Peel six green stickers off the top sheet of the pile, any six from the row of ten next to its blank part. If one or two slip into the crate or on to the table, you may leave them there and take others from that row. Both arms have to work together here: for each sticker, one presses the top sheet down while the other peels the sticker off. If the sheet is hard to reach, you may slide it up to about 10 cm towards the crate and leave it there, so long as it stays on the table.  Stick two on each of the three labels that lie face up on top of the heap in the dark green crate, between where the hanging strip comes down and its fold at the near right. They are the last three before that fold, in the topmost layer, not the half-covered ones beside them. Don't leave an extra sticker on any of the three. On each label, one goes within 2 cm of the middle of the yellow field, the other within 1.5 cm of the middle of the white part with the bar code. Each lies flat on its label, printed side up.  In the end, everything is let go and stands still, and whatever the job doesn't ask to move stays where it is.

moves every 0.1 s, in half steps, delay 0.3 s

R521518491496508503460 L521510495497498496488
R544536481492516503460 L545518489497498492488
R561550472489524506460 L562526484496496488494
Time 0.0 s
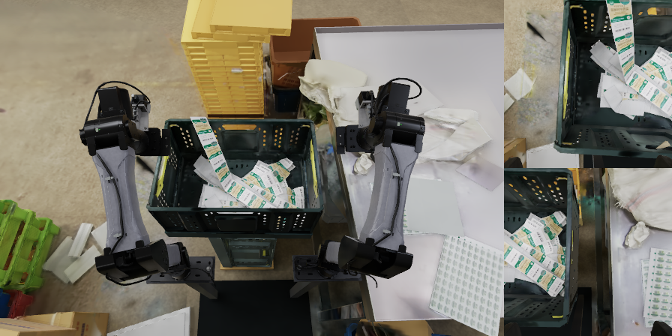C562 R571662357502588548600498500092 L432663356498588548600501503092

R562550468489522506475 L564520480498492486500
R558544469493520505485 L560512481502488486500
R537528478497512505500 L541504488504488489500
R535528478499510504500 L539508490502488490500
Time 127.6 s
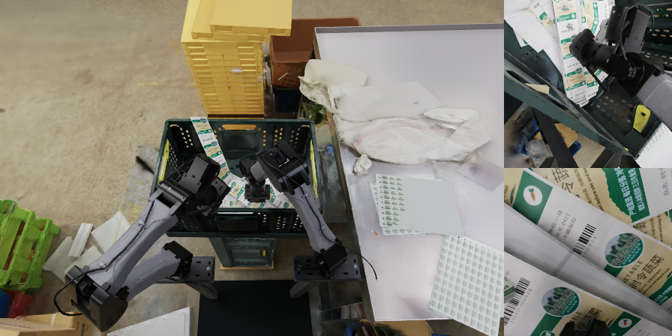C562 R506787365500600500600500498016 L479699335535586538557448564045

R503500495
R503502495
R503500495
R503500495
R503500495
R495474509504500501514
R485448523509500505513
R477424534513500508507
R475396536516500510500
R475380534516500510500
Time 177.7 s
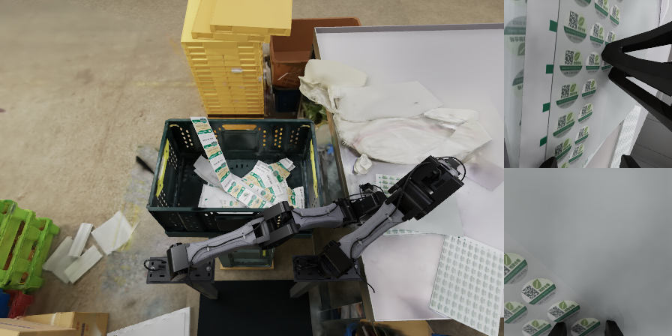C562 R639748345500600500566500425029 L624743332584553511552415507045

R495506495 L491522497499500506500
R495506495 L493522497499502506500
R495506495 L491522497499502506500
R495506495498500502495 L493522497499502506500
R495506495498500502495 L491522497499500506500
R497506494498500502495 L491522497499500506500
R499506492496500501495 L491522497499500506500
R499506492496500501495 L491522497499500506500
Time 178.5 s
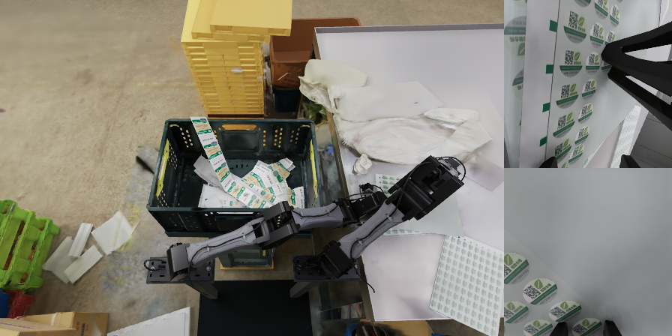C562 R639748346499600501566501425024 L624743332584553511552415507045

R500506490496500499495 L491522497499500506500
R500506490494500499495 L491522497499502506500
R502506488494500499495 L493522497499502506500
R502506488493500497495 L491522497499500506500
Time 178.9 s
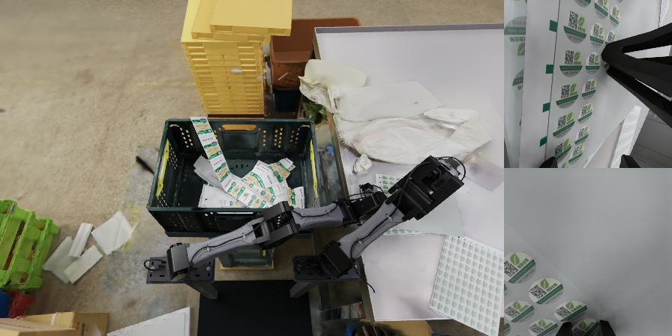C562 R638748346498600502566503425018 L624743332584553511552415507045

R502506488493500497495 L491522497499500506500
R502506488493500497495 L491522497499500506500
R502506488493500497508 L491522497499500506500
R504506487493500497500 L491522497499502506500
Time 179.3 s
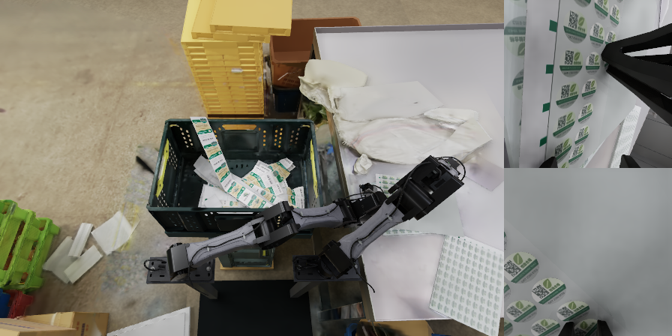C562 R638748347498600503566504425017 L624743332584553511552415507045

R504506487493500497500 L491522497499502506500
R502506488493500497500 L491522497499500506500
R502506488493500497500 L491522497499500506500
R504506487493500497500 L491522497499500506500
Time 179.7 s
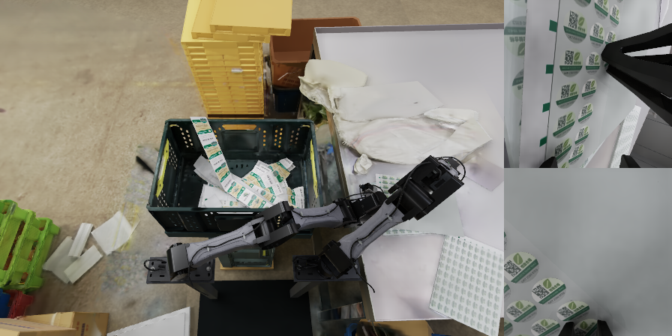C562 R638748347498600503566503425017 L624743332584553511552415507045

R504506487493500497500 L491522497499500506500
R502506488493500497500 L491522497499502506500
R502506488493500497500 L491522497499502506500
R504506487493500497500 L491522497499500506500
R502506488493500497500 L492522499499500506500
R504506487493500497500 L491522497499500506500
R502506488493500497500 L491522497499500506500
R506494489495500495500 L491522497499500506500
R511484492497500492500 L491522497499500506500
R516470496500500488500 L491522497499502506500
R518458497502500486500 L491522497499502506500
R520456499502500486500 L491522497499500506500
R520452499503500483500 L491522497499500506500
R520452499503500483500 L491522497499500506500
R520452499503500483500 L491522497499500506500
R520454499504500485500 L491522497499502506500
R518454501504500485500 L491522497499502506500
R517456505506500487500 L491522497499500506500
R513464508506500489500 L491522497499500506500
R507478509505500495500 L491522497499500506500
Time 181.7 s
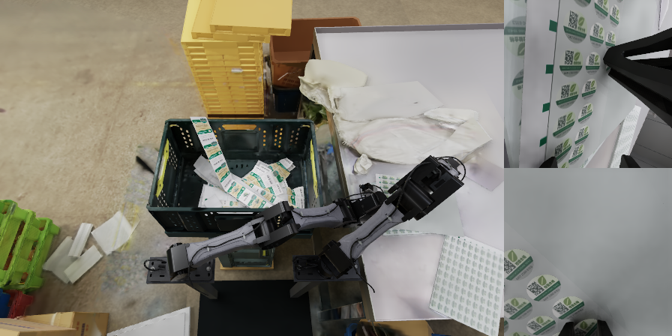C562 R639747345500600501565500424017 L624743332584553511552415507045

R503494508 L491522497499500506500
R501502506 L491522497499500506500
R501502506 L491522497499502506500
R501502504 L491522497499502506500
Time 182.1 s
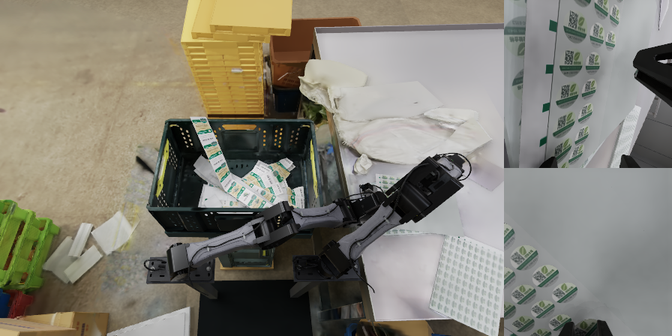C562 R641742346505600503565499424017 L624743332584553511552415507045

R501502504 L491522497499500506500
R501502504 L491522497499500506500
R501502504 L491522497499500506500
R501502504 L491522497499500506500
L491522497499500506500
L491522497499502506500
L491522497499502506500
R504488501 L495506497499502504500
R508476499 L498490498500500502500
R512466496 L498462502500500500500
R511458492 L501432506502500498500
R507466491 L501428506
R503464491 L498398510503500493500
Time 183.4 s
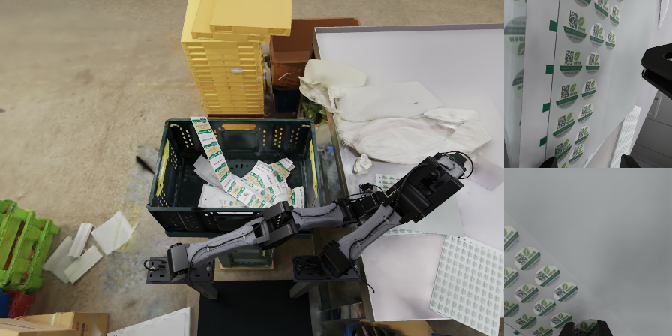C562 R642740346505600503565499424017 L624743332584553511552415507045

R501460492 L494368515503498491500
R503456493 L495354517502498490500
R503464495 L503354520504498485500
R501472496 L511356521507498481500
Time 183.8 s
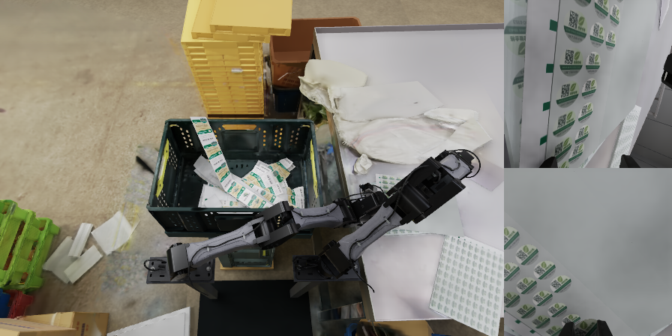C562 R643735345504600502565499424017 L623743332583555511554416507045

R499478496 L517356522507500477500
R502478500 L518356524508500474500
R504478499503498495500 L520356523508500474500
R504478501503498495500 L520356523508500474500
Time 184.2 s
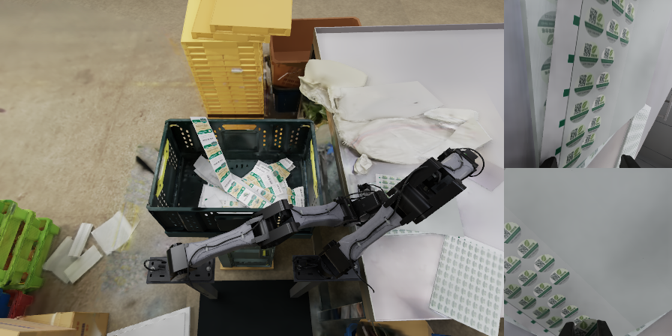C562 R643734345503600501565499424016 L621743331580559510559419509045

R504482501503498495500 L521356521508500474500
R502490502 L527358518510500472500
R492480501502496500500 L519328519509500468500
R492484499 L517348520510500470500
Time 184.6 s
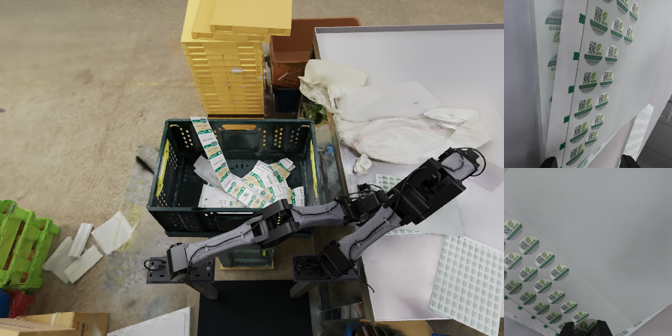C562 R644731344505600502566499425016 L620743331578561509561421509045

R486466500500494500500 L503350518508500474500
R464462504500490500500 L486390512507500483500
R442460505498484502500 L466430505505500493500
R420468508496478503500 L458440500503500495500
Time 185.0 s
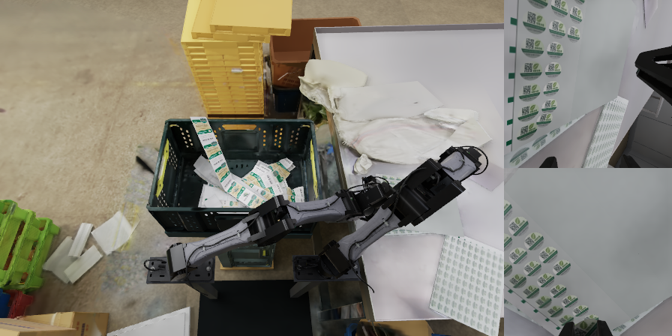C562 R643728344505600503567499426016 L621722332584553511552415507045

R396488508493474507500 L458430500505498491500
R415510503491480509500 L476432504506498487500
R419516498491482509500 L474418504508498485500
R421512500493482507500 L466414505508498485500
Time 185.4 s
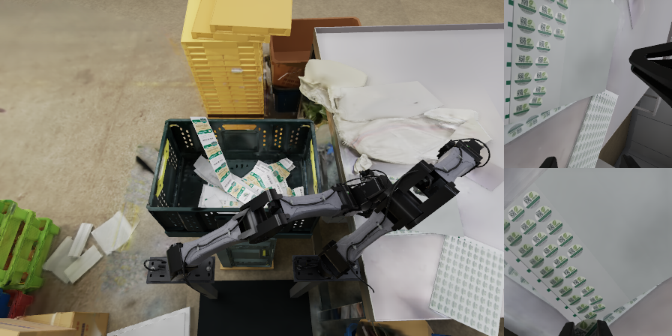C562 R636719346508600506573498431016 L613717331582557510556418508045

R429512497493484507500 L466430505506498489500
R426504505495482505500 L460422506506496489500
R426506503495482505500 L454424505506496489500
R425512499493484505500 L450438502505498493500
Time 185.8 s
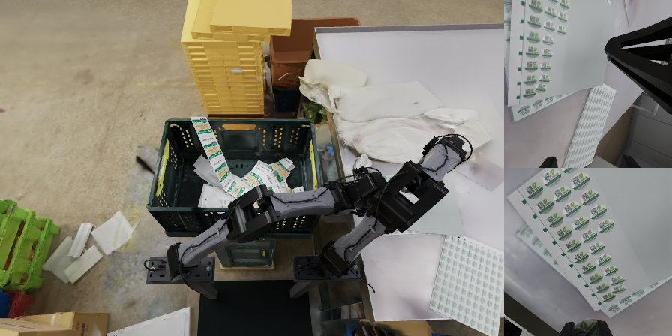C562 R625718347505600504579499439016 L605708330582556511556417508045

R423510498491482505500 L444440505505496493500
R423510498491482505500 L438444505505494495500
R426510495491484505500 L436454504504494499500
R424510493491486505500 L432458506502492500500
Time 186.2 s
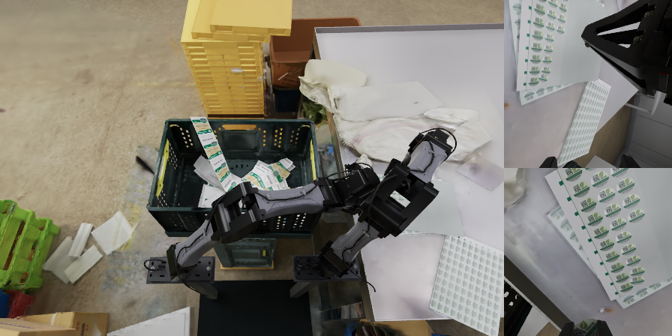C562 R615716349505600505584499446016 L597699330582555512555417508045

R424510493491486505500 L426466507502490502500
R426510493491486505500 L420478508501488504500
R426510493489488506500 L417484513499486506500
R428510491489490506500 L416490517499482506500
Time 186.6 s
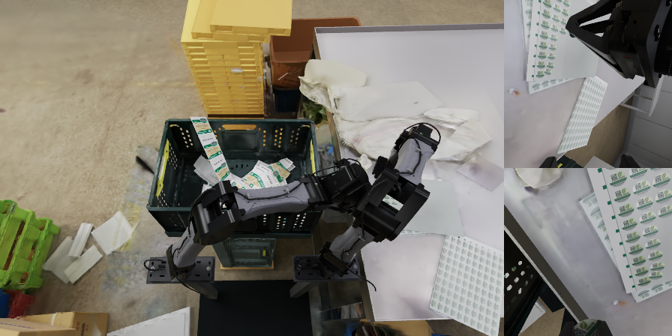C562 R606714350504600505589499455016 L587693329582556513555417509045

R425512489489490506500 L412494520497478507500
R423512488489490506500 L410500522497476507500
R425512489488490504500 L411502524497474505500
R425512489488490504500 L409506526495472505500
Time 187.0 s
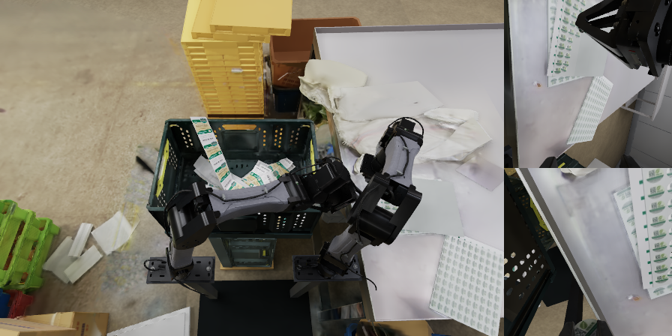C562 R595712352503600505594499465016 L571690329579559516558419512045

R443516486488494504500 L435506524497476505500
R443516486488496504500 L435506522497476505500
R437516487488496504500 L428510521497476505500
R424514490488492504500 L410516522495474509500
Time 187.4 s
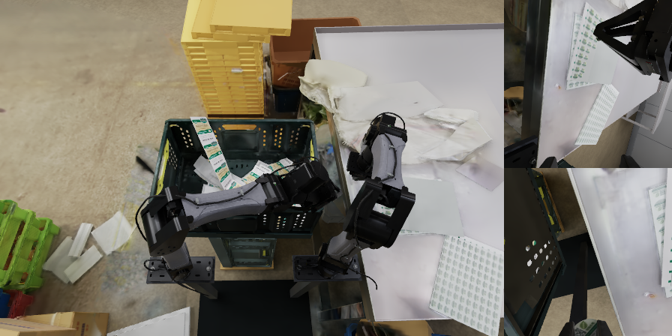C562 R584710354502600504596499473016 L557690330575562522559421519045

R437516485488494502500 L429508523497476507500
R437516485488496502500 L431508523497476507500
R431518486488496502500 L424514522495474507500
R417518488488494502500 L408520522493472509500
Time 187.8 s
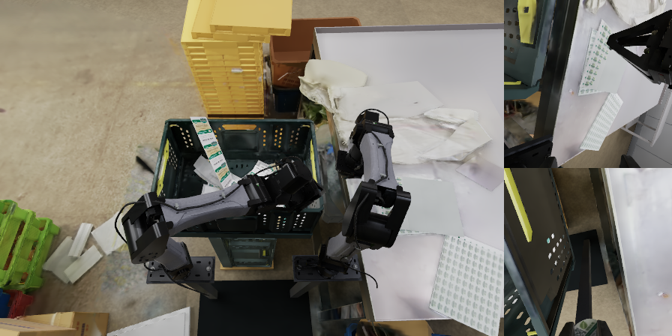C562 R576709355501600504598500479016 L547690331572564526559423525045

R433516488488498502500 L424514522495474509500
R440516489490500500500 L430512519497476507500
R440516491490500500500 L430518519495476509500
R430514495490498500500 L418524519494474511500
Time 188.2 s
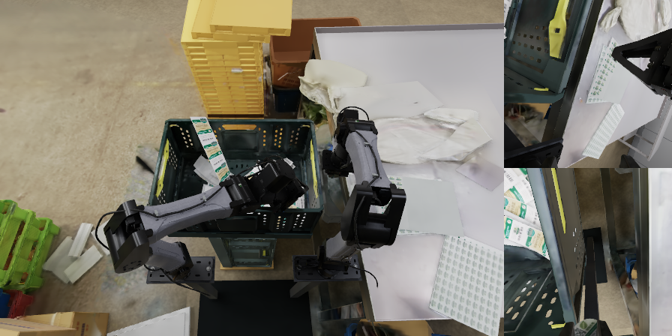C562 R564709355500600502599500487016 L533690333568567532558425532045

R429514497490496500500 L416520521496474511500
R425520501490498500500 L412522518494474511500
R420530504490498500500 L407528516492474513500
R416538505488496498500 L403532515490472516500
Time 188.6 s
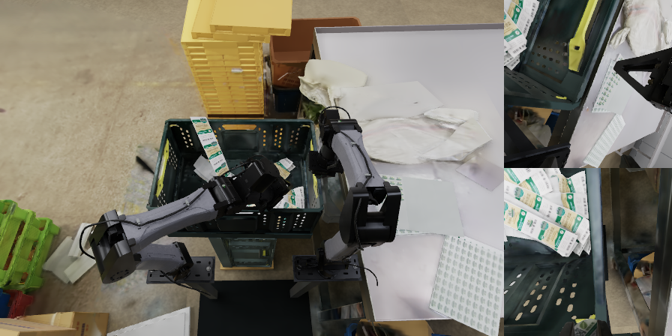C562 R555709355500600501600500491016 L524690335564569535557427538045

R436534506490500498500 L425530510492478515500
R447552508492502499500 L430532505492480515500
R452570505494504499500 L428532505491480518500
R448592504494502499500 L416534507491478518500
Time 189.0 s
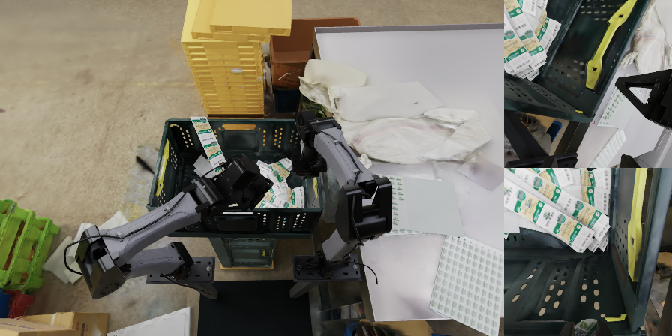C562 R541711355500600498600500498016 L509692337556572540555431547045

R459584498493502497500 L436528506492484515500
R473592496493504497500 L443528501492488515500
R483600497496506499500 L449528498492492515500
R487618492493504497500 L443526499492490515500
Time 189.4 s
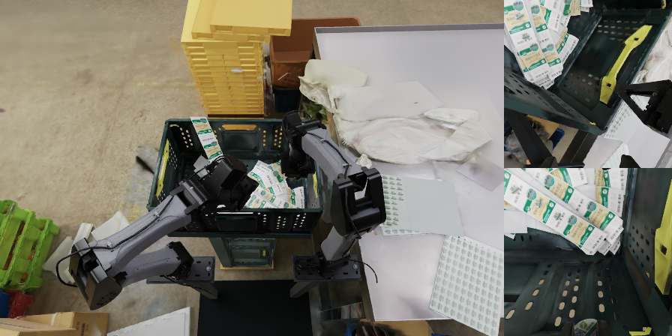C562 R535716355499600497600501499016 L500694337550576542554435554045

R487600492493502497500 L457522497494494513500
R485598494 L463522496494496511500
R485600494498504500500 L465522495494498511500
R486616488 L461522496492496511500
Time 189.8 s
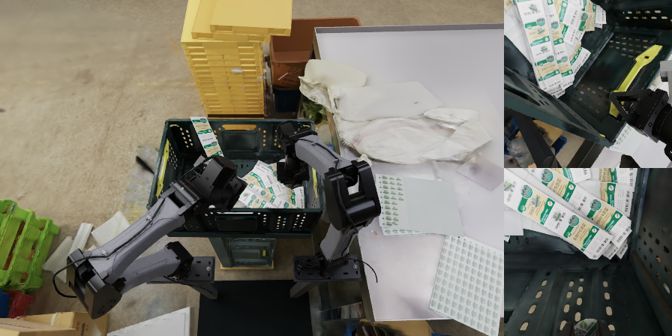C562 R533729354500600494600500499016 L491695337543579543553439559045

R490598485494504499500 L471520494493498509500
R488598488 L477518493493500509500
R486600490 L479518493493500509500
R487616482 L475518494493500509500
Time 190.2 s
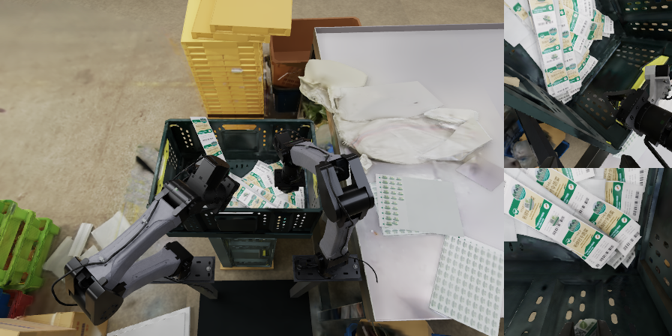C562 R532739354500600494600500499016 L486696337540581543554442561045

R491598479493502497500 L481516495495500507500
R491596481 L483514497495500507500
R489598483 L485514496495500507500
R492614475 L485516496495500507500
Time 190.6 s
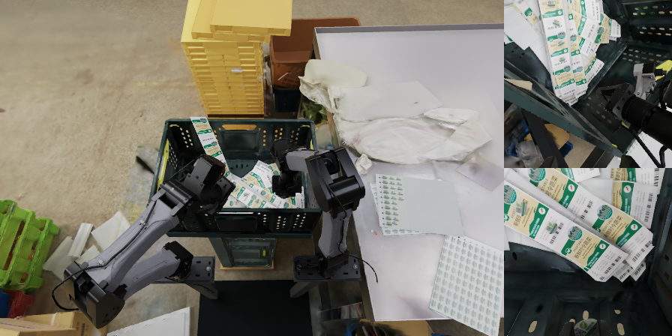C562 R531752353500600493600500499016 L483697337537583542554444563045

R495622466493502497500 L487514496495500507500
R497618470496504499500 L489514496495502505500
R496606474 L490514498495502505500
R498580476 L491512497497502505500
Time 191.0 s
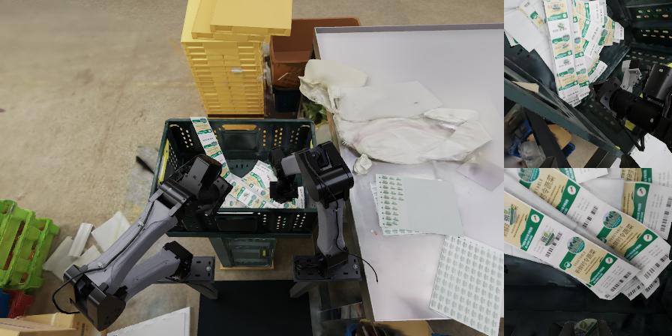C562 R529762353500600493600500499016 L481697336536584541555445563045

R498570474 L495512497
R502564471 L495512497
R505566465493502497500 L496512499497500505500
R506562463491502495500 L496514499495500505500
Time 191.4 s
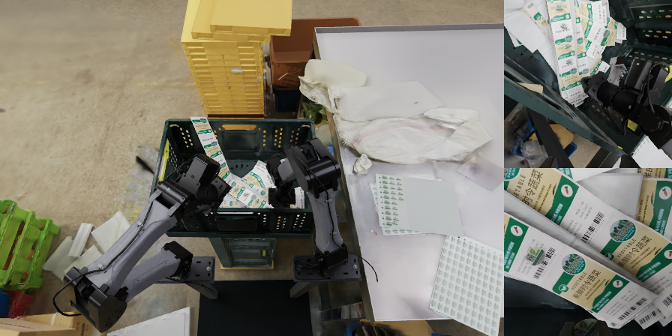C562 R528775353499600494600501498016 L480697336536584540556446563045

R506554463493502495500 L498512498
R505546467493502497500 L498512500
R504542471495502497500 L498508500
R505544469493502497500 L498506500
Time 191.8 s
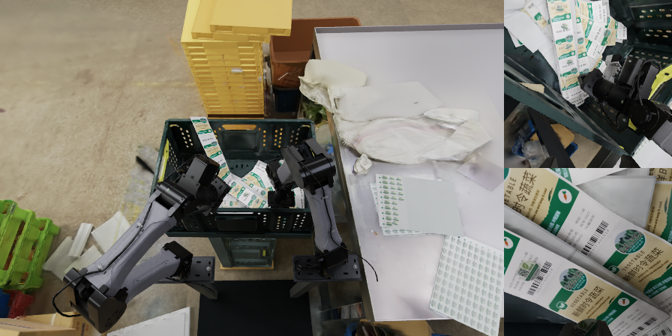C562 R528781352499600493600501498016 L480698336536585540556447563045

R505546467493502495500
R505546467493502495500
R505540469493502497500
R504532473495502497500
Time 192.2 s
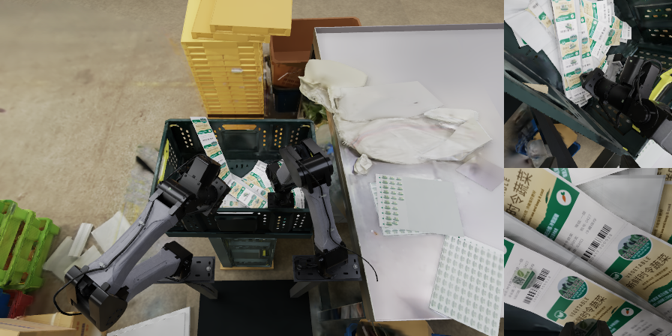C562 R528783352499600494600501498016 L480699335535586538557448564045

R504528475495502497500
R506526473493502497500
R506526471493502497500
R506526471493502495500
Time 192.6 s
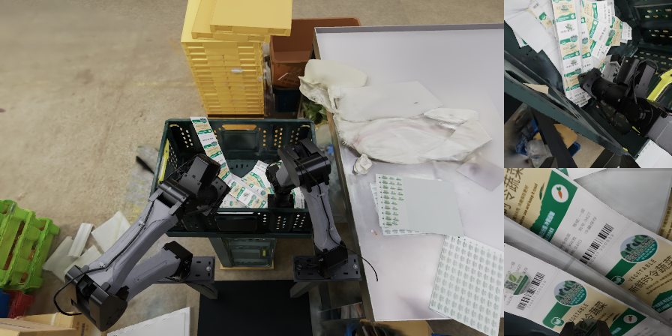C562 R528785352499600494600501499016 L480699336535586538557448564045

R506524473493502497500
R505514479
R504506489
R505502491
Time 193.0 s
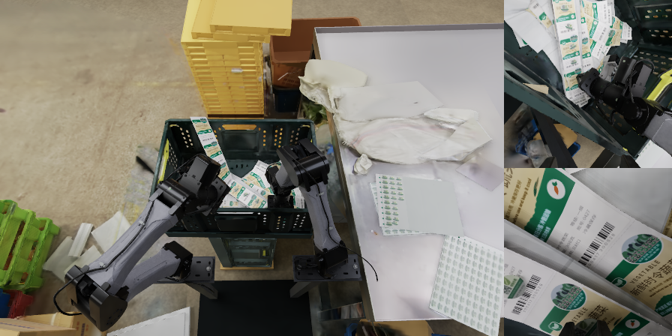C562 R528787350499600492600501498016 L480699336535586538557448564045

R505502491
R505502491
R503502495
hold
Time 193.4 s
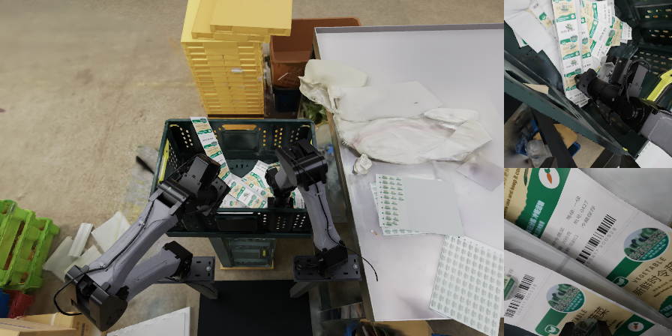C562 R529788349499600492600500498016 L480699336535586538557448564045

hold
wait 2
R493476517507500503514
R483452537513500506512
R476430552519500507506
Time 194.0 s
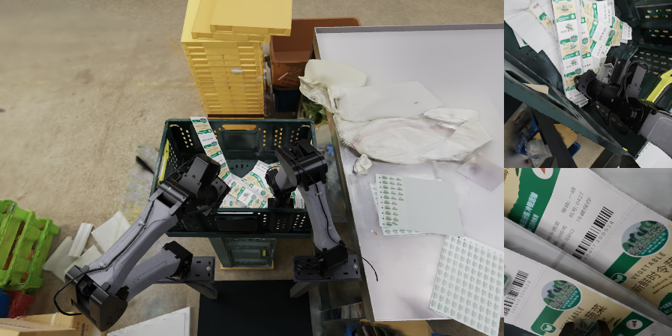C562 R529788348500600491600500498016 L480699336535586538557448564045

R475404559522500509500
R479392550519500507500
R488400528511500504500
R504406501500500500500
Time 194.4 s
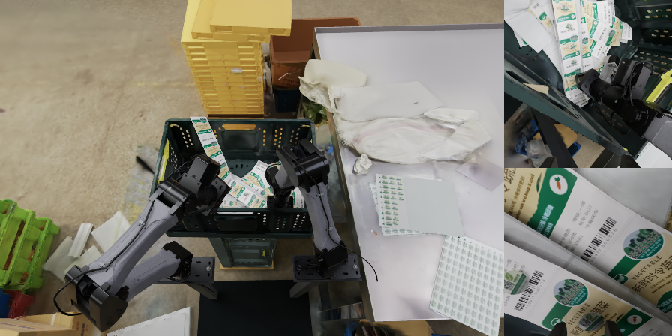C562 R527784352498600496600502498028 L480699336535586538557448564045

R515406481493500495500
R519416477491500493500
R521410477489500494500
R525406478489500492500
